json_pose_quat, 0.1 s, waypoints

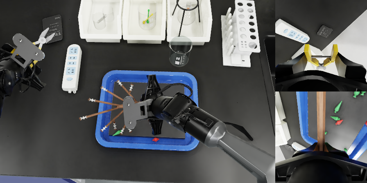R 312 27 138, 45 35 -82, -85 -10 -51, 15. L 404 369 232, 76 8 -65, 41 72 57, 59. Camera -7 10 850, 45 5 -89, 4 -100 -4
{"right": {"position": [0.312, 0.027, 0.138], "rotation": [0.295, -0.738, 0.604, -0.066], "gripper": 0.015}, "left": {"position": [0.404, 0.369, 0.232], "rotation": [0.374, 0.325, 0.847, 0.191], "gripper": 0.059}}

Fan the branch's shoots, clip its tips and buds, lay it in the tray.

{"right": {"position": [0.332, 0.019, 0.116], "rotation": [0.213, -0.806, 0.546, -0.087], "gripper": 0.000}, "left": {"position": [0.421, 0.375, 0.192], "rotation": [0.386, 0.221, 0.887, 0.122], "gripper": 0.058}}
